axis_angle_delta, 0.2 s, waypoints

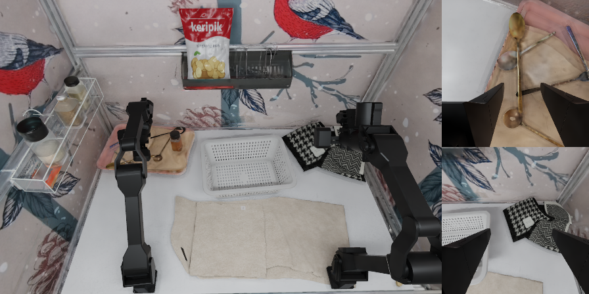R 356 -309 295, 76 -1 -65, -2 -100 0, 86. L 478 406 83, 1 37 -93, 96 25 11, 50. Camera -199 71 899, 65 -1 -76, -2 -100 0

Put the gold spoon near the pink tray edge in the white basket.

right rotation: -0.27 -0.90 -0.34 0.1
left position: 0.0 0.2 -0.4; rotation: -0.37 0.92 -0.10 0.2; gripper: 2.0
